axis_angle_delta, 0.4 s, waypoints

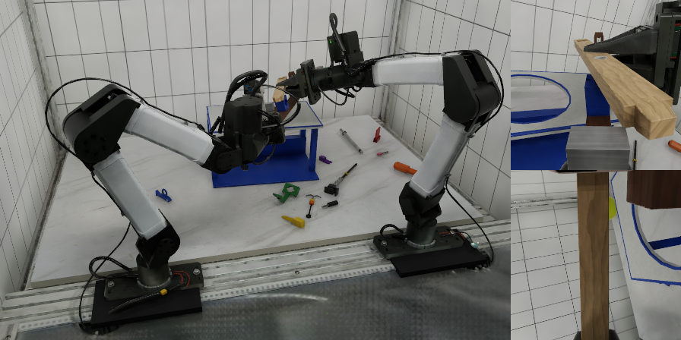R 340 -58 292, 54 79 -29, -20 -22 -96, 12. L 219 0 261, 86 -52 -2, -50 -83 24, 24. Camera -759 259 685, 85 -19 -49, -22 -98 0

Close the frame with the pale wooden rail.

right position: 0.1 -0.1 0.1; rotation: -0.30 -0.68 -0.67 0.6; gripper: 0.0
left position: 0.0 0.3 0.5; rotation: -0.81 -0.11 0.58 2.1; gripper: 0.0
